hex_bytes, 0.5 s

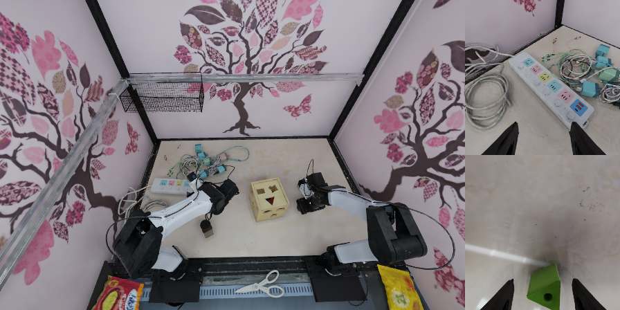R 340 856 396, -6 97 24, 97 0 26, 60. L -172 706 405, -61 48 63, 72 1 70, 52. Camera 884, -1 76 65, 100 1 0

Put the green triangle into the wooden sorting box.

800800800800800800CF580080080080080080072B
